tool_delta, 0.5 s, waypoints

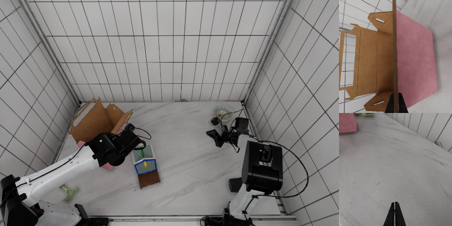R 201 791 540, -68 50 54, 61 -2 79, 0. L -261 655 413, -42 54 73, 62 76 -21, 3. Camera 898, -1 75 66, 100 1 0

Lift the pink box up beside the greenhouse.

R500500500500500500500 L491520503528495514497
